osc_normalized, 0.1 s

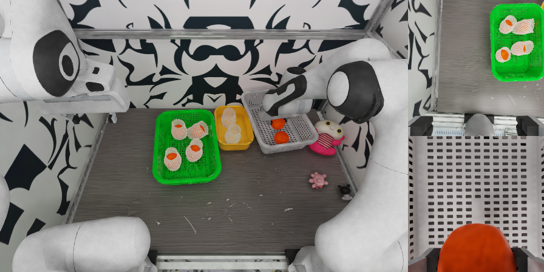R 596 -294 79, 0 -2 -100, 16 -99 2, 60. L 278 337 445, 0 0 -100, 4 -100 0, 78. Camera -103 67 858, 62 -1 -79, -1 -100 1

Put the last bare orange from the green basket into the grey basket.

[0.000, -0.001, -0.018, 0.000, 0.000, 0.000, -0.16, 0.000, 0.000, 0.000, 0.000, 0.000, 0.000, -1.00]
